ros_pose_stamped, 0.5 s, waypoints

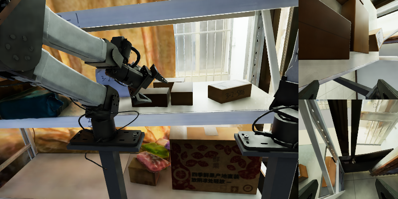R 275 -511 302, 84 1 -54, -1 -100 -2, 92. L 194 103 83, 50 -63 -58, 1 -67 74, 92. Camera -414 5 278, 92 20 -34, 17 -98 -9
right_pose: {position: {x: 0.2745, y: -0.5108, z: 0.3021}, orientation: {x: -0.877, y: 0.010, z: -0.480, w: 0.008}}
right_gripper: {position: 0.0922}
left_pose: {position: {x: 0.1935, y: 0.1032, z: 0.0830}, orientation: {x: 0.883, y: 0.112, z: 0.236, w: 0.389}}
left_gripper: {position: 0.0922}

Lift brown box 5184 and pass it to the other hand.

right_pose: {position: {x: 0.2745, y: -0.5108, z: 0.3021}, orientation: {x: -0.877, y: 0.010, z: -0.481, w: 0.008}}
left_pose: {position: {x: 0.2045, y: 0.1131, z: 0.0757}, orientation: {x: 0.871, y: 0.132, z: 0.246, w: 0.404}}
